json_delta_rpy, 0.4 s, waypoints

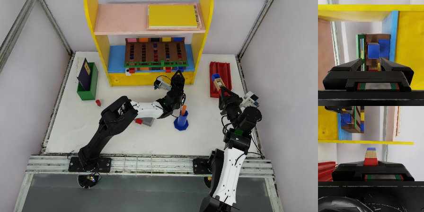R 256 -300 301, 97 26 -3, 2 2 100, 24. L 424 -129 199, 99 -14 1, 1 0 -100, 35. Camera -198 -24 969, 49 -1 -87, 1 -100 1

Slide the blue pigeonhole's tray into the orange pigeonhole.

{"right": {"position": {"x": 1.0, "y": 0.0, "z": -6.3}, "rotation": {"roll": 0.7, "pitch": 1.6, "yaw": 0.0}, "grip": 0.20}, "left": {"position": {"x": 39.5, "y": -6.0, "z": -0.3}, "rotation": {"roll": 0.0, "pitch": 0.0, "yaw": 0.1}, "grip": 0.39}}
